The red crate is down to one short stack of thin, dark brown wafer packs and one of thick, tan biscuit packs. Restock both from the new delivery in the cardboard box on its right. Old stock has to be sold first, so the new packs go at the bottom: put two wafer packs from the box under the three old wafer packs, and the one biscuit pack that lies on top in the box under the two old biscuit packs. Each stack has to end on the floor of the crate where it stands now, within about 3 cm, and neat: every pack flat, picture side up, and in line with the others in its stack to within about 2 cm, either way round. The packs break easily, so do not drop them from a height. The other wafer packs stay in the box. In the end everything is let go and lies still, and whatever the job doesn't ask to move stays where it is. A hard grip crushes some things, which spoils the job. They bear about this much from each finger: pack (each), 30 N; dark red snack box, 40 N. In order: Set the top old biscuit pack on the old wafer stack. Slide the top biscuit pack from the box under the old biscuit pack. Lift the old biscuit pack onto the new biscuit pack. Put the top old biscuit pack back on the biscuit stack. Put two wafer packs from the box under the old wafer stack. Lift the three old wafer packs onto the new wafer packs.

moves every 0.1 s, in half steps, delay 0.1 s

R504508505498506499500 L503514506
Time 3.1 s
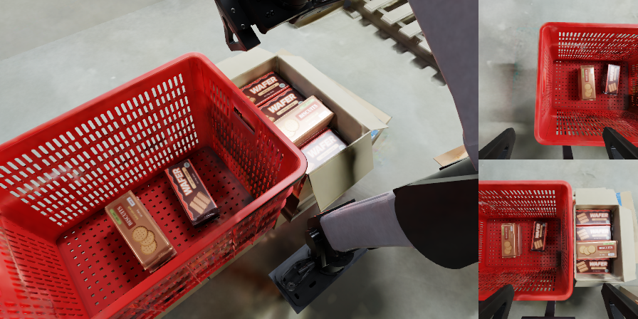C560 R508571340471587539581500558092 L407573268468587538577500563092

R508516509498512499500 L506530513498500499500
R517532519497522498500 L514552524497500498500
R525544526495532497500 L517558531498498499500
R533552535497542498500 L515558534501496503500
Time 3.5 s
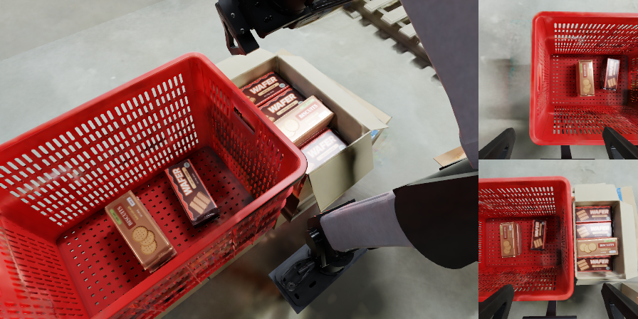C560 R510575341475589537585501553092 L410583271475590535579499561092

R538556542499550497500 L511556534501492505500
R540558546499556497500 L507554536503492506500
R541556549501558498500 L506554538503492506500
R542556552500560500500 L506554538503492506500
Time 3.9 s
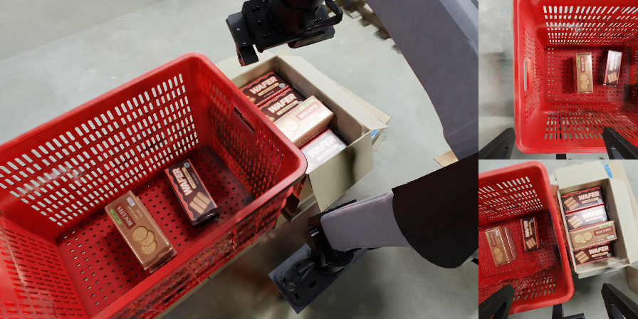C560 R515586346487592538595500532092 L414596276477592531579499561092

R544562553498560499500 L508556539503492506500
R544568553497562498500 L507560541502492504500
R542570552497560498500 L504564541501492503500
R545570551496560500500 L503570543499492502500
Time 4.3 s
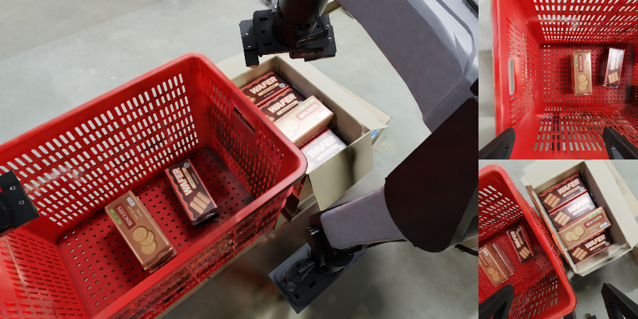C560 R520597352498593536600500505092 L417606281478593529578499562092

R546568549496560500500 L506576542499492502500
R546568549496562500500 L507576543499492502500
R543570545496560500500 L507574543499492502500
R544572544496560500500 L506574545499492502500
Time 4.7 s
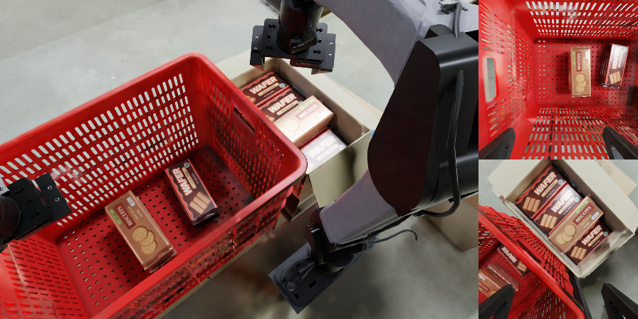C560 R525607359507595531597500478092 L421620287480594526578499563092

R546574540496560500500 L507574543499494502500
R546574540495560501500 L508576542499494502500
R547574538493560500500 L508576542499494502500
R545576537493560500500 L510578543498494499500
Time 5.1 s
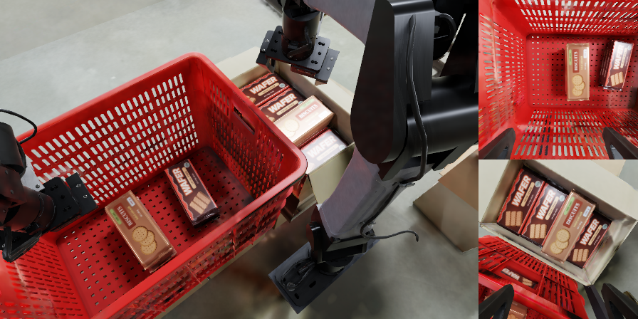C560 R530619365513596523588500452092 L424632292482596523578500563092

R544572536495558501500 L510578543498494499500
R537570535497552501500 L511578541498494499500
R535568536499546502500 L514578540497494501500
R528572532502538501500 L515578538497494501500
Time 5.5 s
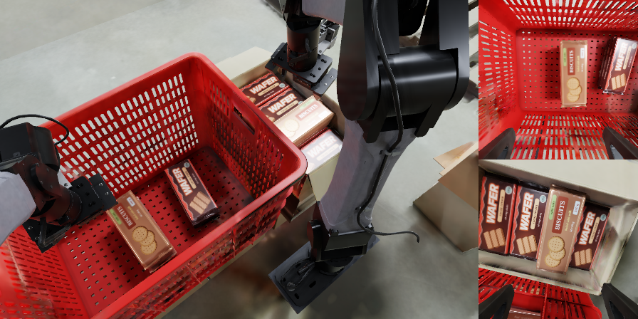C560 R535633369516598514573497432092 L426645298484597520577499564092

R523576529502532501500 L515580538496494500500
R518580522502524501500 L513580537496494500500
R516590509497520501500 L512578539497494501500
R513594498495514501500 L509574544500494500500
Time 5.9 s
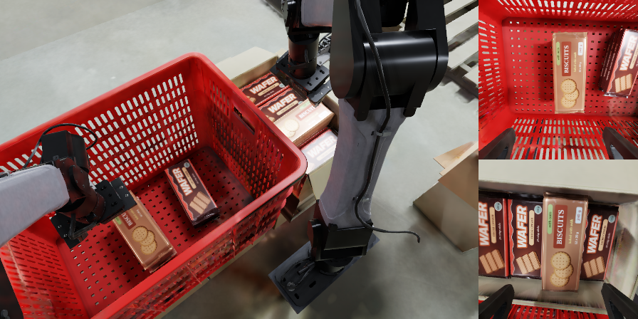C560 R537644374517598514564500423092 L430660301487598514576501564092

R509592496495510501500 L505570551502496501500
R506568494496508502500 L502570549502496501500
R502548497496506502500 L505574544
R501528494 L505574535500496500500
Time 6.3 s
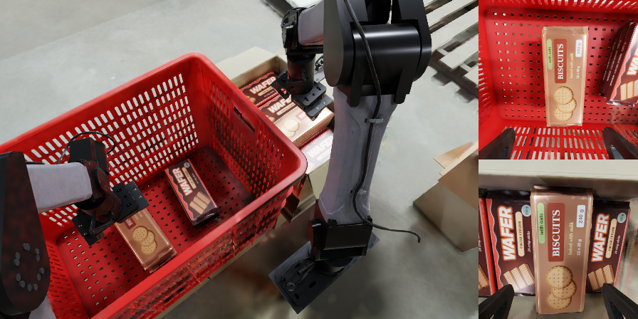C560 R538654374517598512562499422092 L432673306488599512576501565092

R500520491496504502500 L504566530
R501518487495504501500 L501554526
R501518482492504502500 L501544523503498499500
R502518480492504502500 L500536521
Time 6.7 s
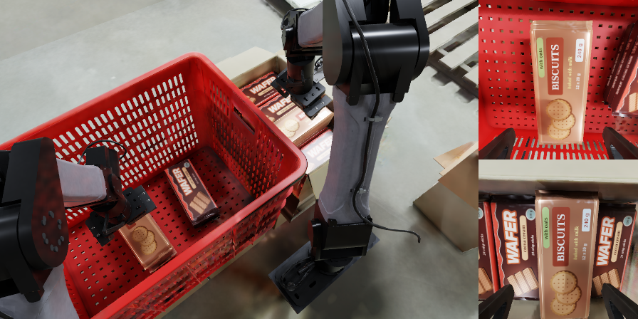C560 R538655375517598514562501421092 L433683307489599511575501566092

R503518479490504501500 L501532519
R502516480492502502500 L504526514
R501512487493502500500 L503524511
R500506493 L503524511498500499500
